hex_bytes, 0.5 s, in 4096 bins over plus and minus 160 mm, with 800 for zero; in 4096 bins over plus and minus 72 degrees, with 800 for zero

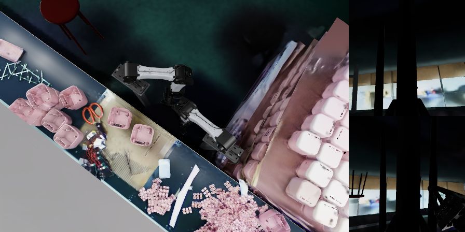R -56 1375 245, -14 58 -80, 99 1 -16, 22. L -2 1416 81, -54 64 -55, 66 -8 -74, 23. Camera 1728, 0 99 16, 100 0 0

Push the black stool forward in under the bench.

7DF7AF8D57E980C81CFFF7BB8308D37F5814818FFF
